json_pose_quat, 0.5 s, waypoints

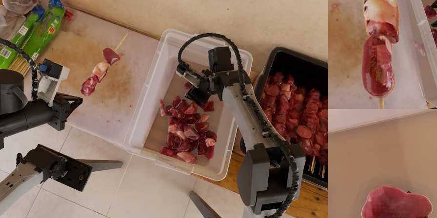R 426 -9 21, 8 42 -90, 98 -21 -1, 67. L 206 256 220, 61 -28 -74, -13 -96 26, 3. Camera 148 -7 742, 23 9 -97, 38 -93 0
{"right": {"position": [0.426, -0.009, 0.021], "rotation": [0.142, -0.760, -0.612, -0.167], "gripper": 0.067}, "left": {"position": [0.206, 0.256, 0.220], "rotation": [0.144, 0.932, -0.016, 0.332], "gripper": 0.003}}

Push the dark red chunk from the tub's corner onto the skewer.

{"right": {"position": [0.438, 0.003, 0.022], "rotation": [0.167, -0.664, -0.713, -0.148], "gripper": 0.068}, "left": {"position": [0.206, 0.257, 0.221], "rotation": [0.143, 0.933, -0.013, 0.331], "gripper": 0.000}}
